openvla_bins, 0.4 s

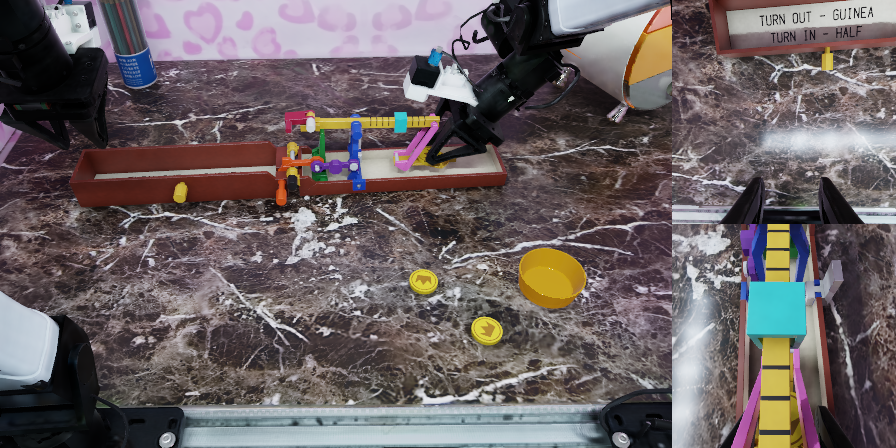R 137 -108 784, -64 53 55, 0 -72 70, 36. L -265 -90 579, 2 54 84, 100 -1 -2, 37. Camera 540, -2 -70 -72

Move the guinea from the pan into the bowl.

128 128 128 128 129 127 122 128 128 128 128 128 128 102
